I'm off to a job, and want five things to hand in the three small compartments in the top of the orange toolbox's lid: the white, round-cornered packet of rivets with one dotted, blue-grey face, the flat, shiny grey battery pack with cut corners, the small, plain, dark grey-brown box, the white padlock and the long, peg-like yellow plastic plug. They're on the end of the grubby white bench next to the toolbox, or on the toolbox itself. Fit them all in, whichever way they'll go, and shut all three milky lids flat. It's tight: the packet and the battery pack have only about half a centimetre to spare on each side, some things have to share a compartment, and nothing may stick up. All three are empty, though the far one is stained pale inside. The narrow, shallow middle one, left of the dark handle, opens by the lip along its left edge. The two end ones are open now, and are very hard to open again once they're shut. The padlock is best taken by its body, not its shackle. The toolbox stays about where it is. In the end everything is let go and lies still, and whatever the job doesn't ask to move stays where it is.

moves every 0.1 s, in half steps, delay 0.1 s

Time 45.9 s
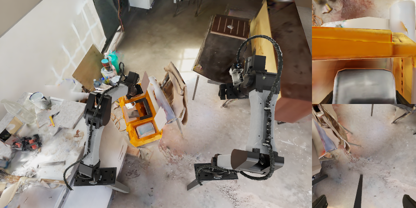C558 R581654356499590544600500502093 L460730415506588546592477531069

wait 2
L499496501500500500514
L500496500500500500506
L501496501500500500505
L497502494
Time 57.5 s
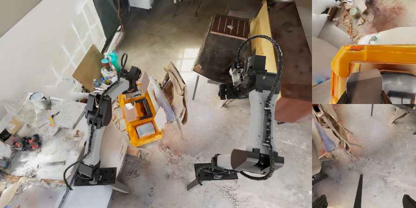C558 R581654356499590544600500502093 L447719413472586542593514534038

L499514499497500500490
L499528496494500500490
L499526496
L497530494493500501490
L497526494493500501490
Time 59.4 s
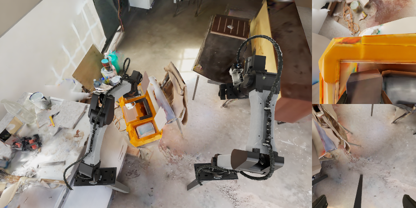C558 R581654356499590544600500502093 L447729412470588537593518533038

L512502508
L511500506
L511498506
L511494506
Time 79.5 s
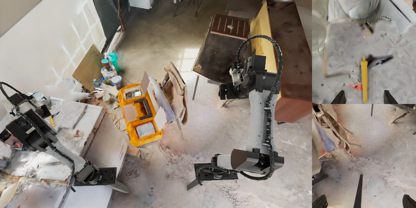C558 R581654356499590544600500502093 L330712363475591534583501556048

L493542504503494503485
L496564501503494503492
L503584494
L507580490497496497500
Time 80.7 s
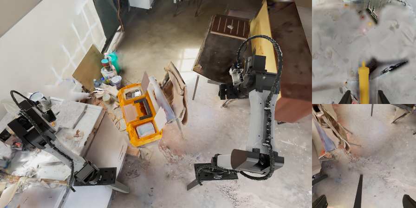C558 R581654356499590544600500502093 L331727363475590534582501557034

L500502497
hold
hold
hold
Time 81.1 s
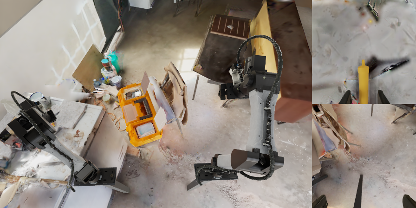C558 R581654356499590544600500502093 L331727363475590534581501558034

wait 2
L500504500
L500508500
L500506500
L500506500
L500504500
hold
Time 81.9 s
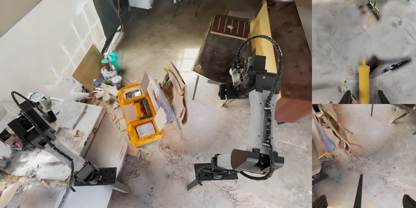C558 R581654356499590544600500502093 L331727363475590534581501558034

hold
hold
hold
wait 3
L500500500499500499466
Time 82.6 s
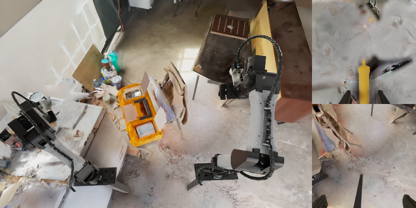C558 R581654356499590544600500502093 L331728363475591534581501558034

L500500500499500499466
L500500500499500499487
L500500500499500499491
L500500500499500499491
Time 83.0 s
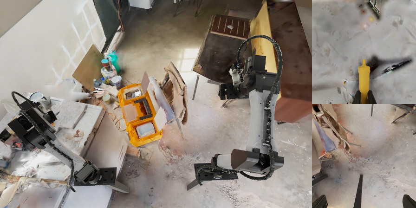C558 R581654356499590544600500502093 L331728363475591534581501558010

L500500500499500499491
L496470504504500504491
L491442508509500510491
L491416511512500513491
L488392514515502516491
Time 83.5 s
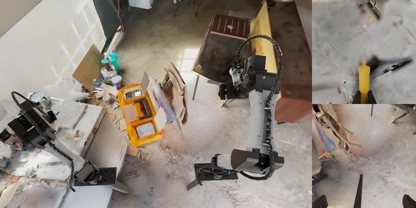C558 R581654356499590544600500502093 L331727363475591534581501558010

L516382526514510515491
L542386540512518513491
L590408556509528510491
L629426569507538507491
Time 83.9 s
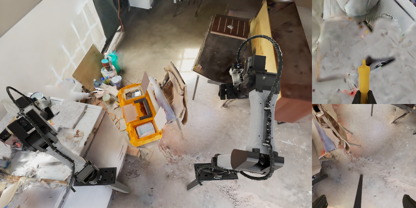C558 R581654356499590544600500502093 L333716365472588538583502556010

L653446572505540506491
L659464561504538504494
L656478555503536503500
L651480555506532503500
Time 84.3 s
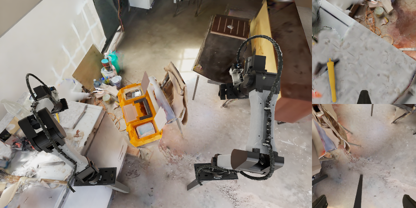C558 R581654356499590544600500502093 L360710379482588544594503533000

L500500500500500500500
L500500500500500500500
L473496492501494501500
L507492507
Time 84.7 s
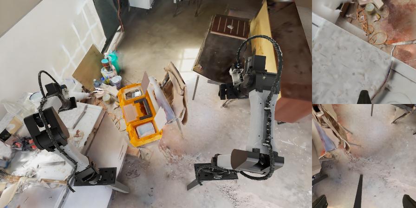C558 R581654356499590544600500502093 L364712379483589543595503531000

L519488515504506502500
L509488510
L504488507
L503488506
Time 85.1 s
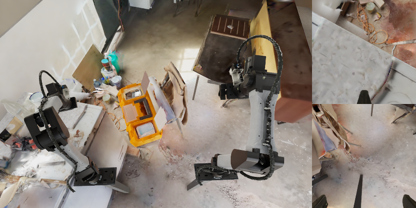C558 R581654356499590544600500502093 L366712380484589543596503529000

L503488506
L484496485494500497534
L465502462485500492534
L426498443474490486522
L394500429464480481500
L384508438465476480500
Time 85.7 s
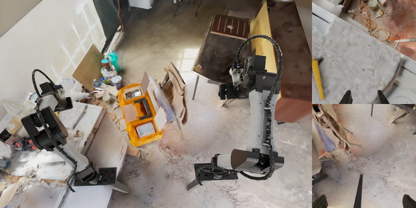C558 R581654356499590544600500502093 L355709377484592536594503534033

L392512447468476480500
L425528466477484483500
L449538479484488488500
L481536482488494490500
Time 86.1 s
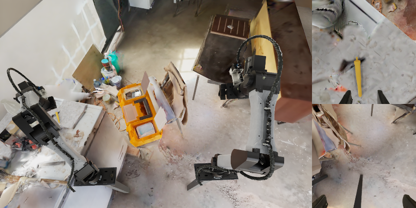C558 R581654356499590544600500502093 L338710373486595527589501545033

L495528486490498493500
L500514489493500495500
L499508490
L498508491
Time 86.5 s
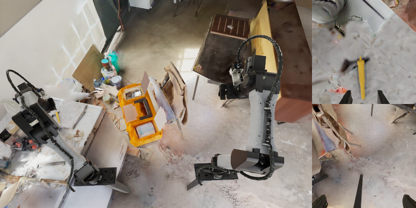C558 R581654356499590544600500502093 L338712373488596524589500546033

L498508491
L498508491
L499508493
L499506493
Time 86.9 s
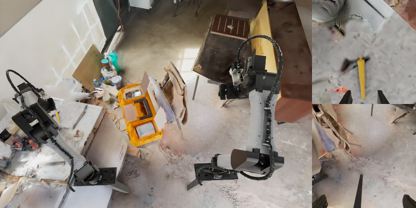C558 R581654356499590544600500502093 L338713372488597523589500545033

L500504497
hold
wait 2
L497520506503494503500
L494540508504490504500
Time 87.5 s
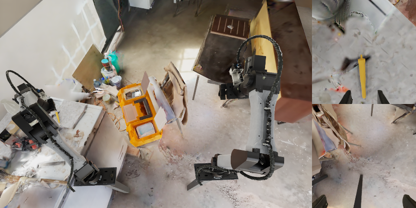C558 R581654356499590544600500502093 L337713372488597523589500545033

L495562507503490503500
L500574506501494501500
L501566504501496499500
L504556502501496499500
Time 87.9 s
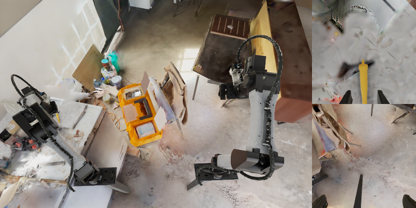C558 R581654356499590544600500502093 L337722371488597522588500548033

L504532504
L503516506
L503508506
L504508504
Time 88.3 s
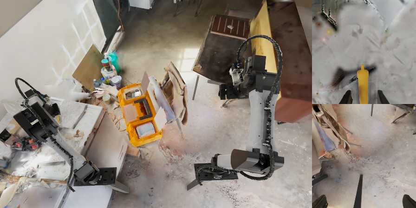C558 R581654356499590544600500502093 L337726372487597522588500548033

L504508502
L506508500
L506508500
L506506500
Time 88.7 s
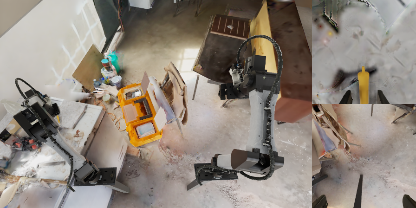C558 R581654356499590544600500502093 L337727372487597523587500549033

L503502500
hold
hold
hold
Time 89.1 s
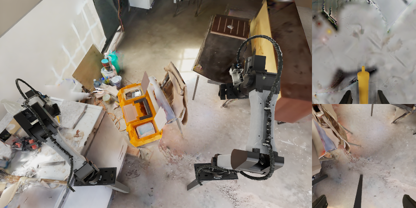C558 R581654356499590544600500502093 L337727372487597523587500550033

hold
L501506499497502500500
L503512497496502498500
L503512497
L501508499
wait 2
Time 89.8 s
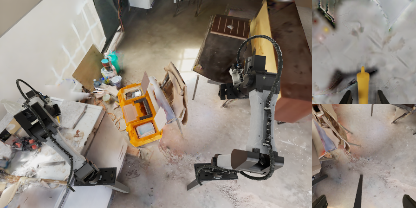C558 R581654356499590544600500502093 L337728371488597522587500550033

hold
L501502499499500499467
L501502499499500499467
L501502499499500499486
L503502500499502499491
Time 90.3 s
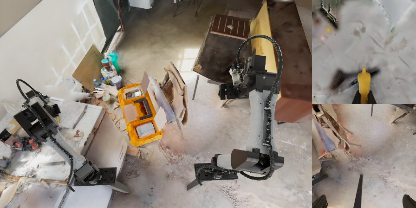C558 R581654356499590544600500502093 L337728371487597521587501550009

L503502500500502497491
L503502500500500497491
hold
hold
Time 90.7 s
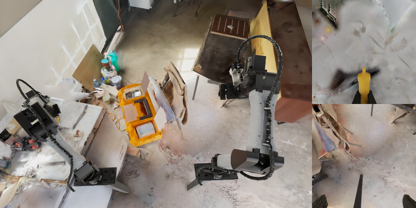C558 R581654356499590544600500502093 L337728371488597521587500550009

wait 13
L497472503504500504491
L493440507509500510491
L493414510512500513491
L492388512516500515491
L519374526516510518491
L546370542516520518491
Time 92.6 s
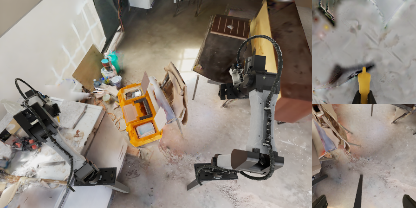C558 R581654356499590544600500502093 L339723371489597523587498549009

L594388561513530518491
L626408569512534516491
L644430566509536513491
L646444559508532512491
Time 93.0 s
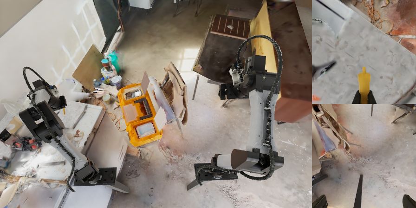C558 R581654356499590544600500502093 L359714382492596528595499531009

L639454554509528510491
L636456554511526512491
L635458555512524513491
L635456561514524512491
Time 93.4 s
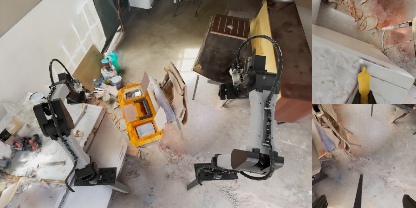C558 R581654356499590544600500502093 L387714390499596527599498510009

L633460562514522512491
L630464568515522511491
L630474574515522511491
L631486572512524510491
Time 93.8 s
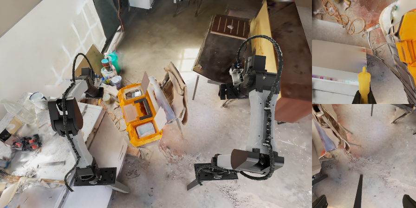C558 R581654356499590544600500502093 L413713399504595529600498492009

L633494568509524510491
L633492568511526509491
L626492569512526508491
L619494567512526508491
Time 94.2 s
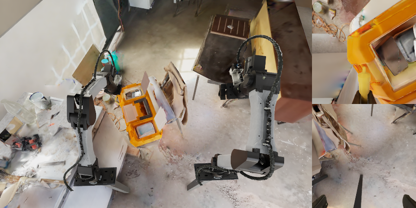C558 R581654356499590544600500502093 L439718408509596528596499473009

L587496556512520508491
L560500545512516508491
L523488528511508506491
L499478525511502506491
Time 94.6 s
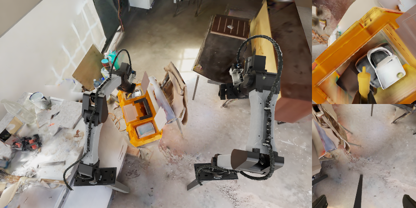C558 R581654356499590544600500502093 L454723413512596527592499462009

L488466525514500506491
L487462528515498505491
L488464525515498505491
L488464525515498505491
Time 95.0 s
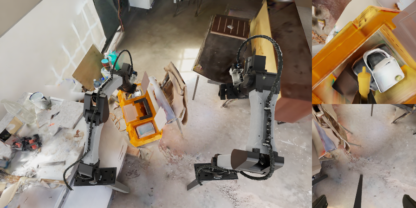C558 R581654356499590544600500502093 L454723413512596526592499462009

L489466524515498505491
L491466522514498503491
L495468518511498500491
L498470513508500500491
